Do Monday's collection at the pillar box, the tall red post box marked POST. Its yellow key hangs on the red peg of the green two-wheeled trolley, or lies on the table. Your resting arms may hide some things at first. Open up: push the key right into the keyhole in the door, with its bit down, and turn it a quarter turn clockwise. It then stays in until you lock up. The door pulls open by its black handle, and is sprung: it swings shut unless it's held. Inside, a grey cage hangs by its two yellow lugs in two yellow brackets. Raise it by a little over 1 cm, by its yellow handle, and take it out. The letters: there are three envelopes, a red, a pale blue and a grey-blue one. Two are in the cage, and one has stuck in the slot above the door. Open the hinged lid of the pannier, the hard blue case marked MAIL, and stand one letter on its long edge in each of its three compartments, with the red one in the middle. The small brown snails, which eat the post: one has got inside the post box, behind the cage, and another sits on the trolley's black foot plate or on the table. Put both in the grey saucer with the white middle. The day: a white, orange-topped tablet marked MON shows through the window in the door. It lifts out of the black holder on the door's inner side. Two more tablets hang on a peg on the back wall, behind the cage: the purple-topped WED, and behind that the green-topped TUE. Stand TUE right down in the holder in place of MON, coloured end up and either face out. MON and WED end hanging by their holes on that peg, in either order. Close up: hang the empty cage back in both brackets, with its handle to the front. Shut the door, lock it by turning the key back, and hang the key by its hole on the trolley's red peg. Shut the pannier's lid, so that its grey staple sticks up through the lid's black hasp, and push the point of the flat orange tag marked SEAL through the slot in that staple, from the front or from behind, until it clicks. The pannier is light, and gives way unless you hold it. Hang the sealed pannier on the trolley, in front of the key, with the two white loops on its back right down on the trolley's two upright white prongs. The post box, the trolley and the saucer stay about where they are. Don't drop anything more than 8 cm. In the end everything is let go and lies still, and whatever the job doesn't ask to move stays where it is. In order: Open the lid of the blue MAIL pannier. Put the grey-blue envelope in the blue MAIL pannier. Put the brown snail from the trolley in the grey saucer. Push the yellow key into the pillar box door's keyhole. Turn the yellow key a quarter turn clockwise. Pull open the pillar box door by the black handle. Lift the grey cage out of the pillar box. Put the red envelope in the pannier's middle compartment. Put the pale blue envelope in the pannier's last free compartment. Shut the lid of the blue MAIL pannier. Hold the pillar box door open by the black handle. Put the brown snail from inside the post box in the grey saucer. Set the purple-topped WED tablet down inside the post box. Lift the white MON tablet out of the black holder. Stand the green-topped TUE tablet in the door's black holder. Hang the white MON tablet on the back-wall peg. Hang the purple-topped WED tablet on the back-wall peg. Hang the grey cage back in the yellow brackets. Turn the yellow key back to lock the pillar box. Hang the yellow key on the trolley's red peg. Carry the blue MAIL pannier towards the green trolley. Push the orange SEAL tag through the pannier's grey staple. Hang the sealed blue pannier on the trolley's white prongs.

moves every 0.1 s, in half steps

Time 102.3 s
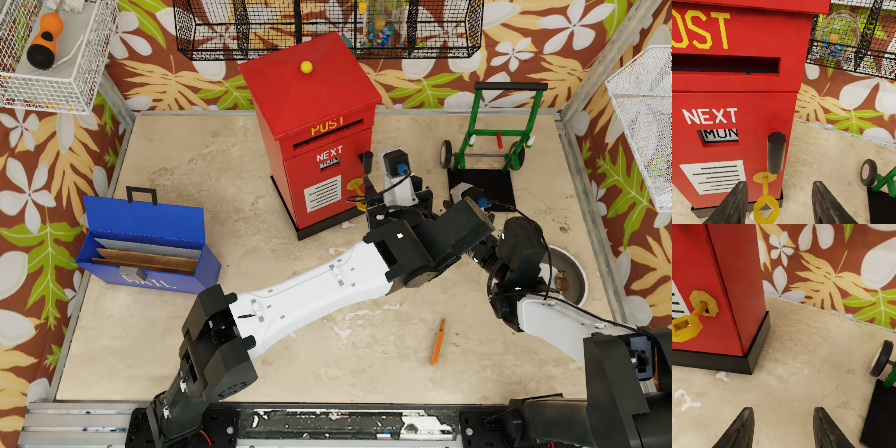C563 R545676349444526579582501558040 L514642347469524592594494534045

R494482498509496499500 L495512496500496513500
R496482499509496499500 L495512496500496513500
R496482499508496501500 L495512496500496513500
R496482499508496501500 L495512496500496515500
R496482499506496500500 L495512496500496513500
R494482498508496501500 L495512496500496513500
R496482499506496500500 L495512496500496513500
R496482499508496501500 L495512496500496513500
R494482498508496501500 L495512496500496513500
R494482498509496499500 L495512496500496513500
R494482498507496498500 L497512497500496513500
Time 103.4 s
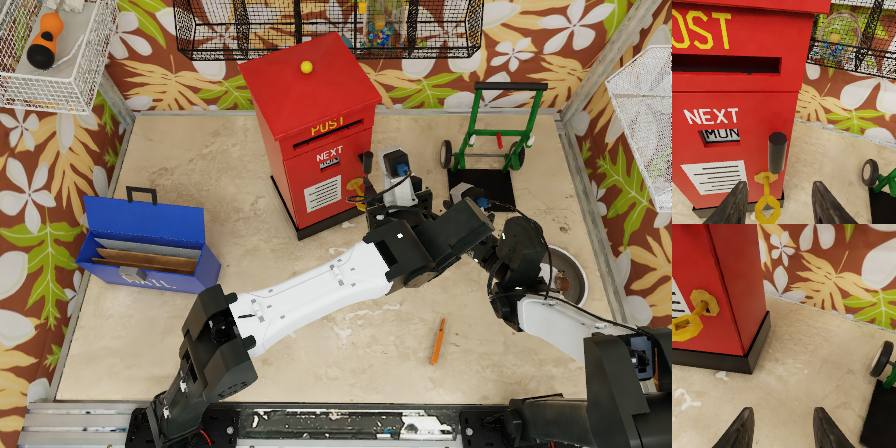C563 R545676349444526578581501558040 L513642347468523592594496534045

R494482498508496501500 L497512497500496513500
R494482498508496501500 L499508497501498509500
R494482498508496501500 L499502497503498505500
R496482499508496501500
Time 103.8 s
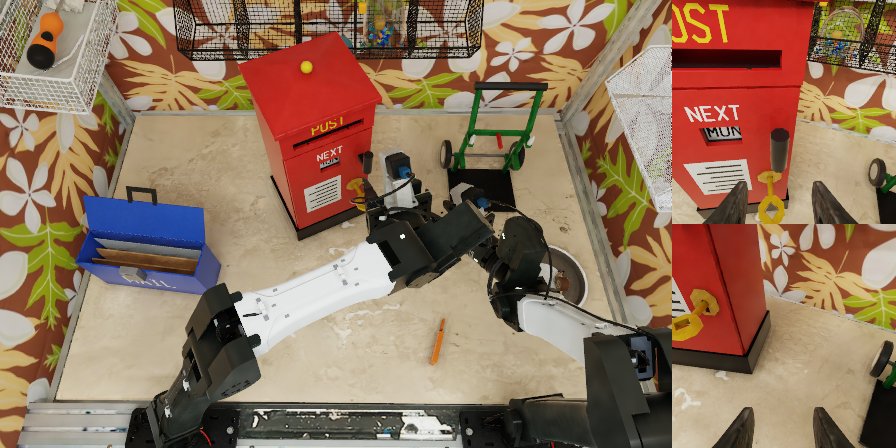C563 R545676349444526578581501558040 L513643347466523591594498535045

R494482498508496501500
R494482498508496501500
R496482499508496501500
R496482499508496501500
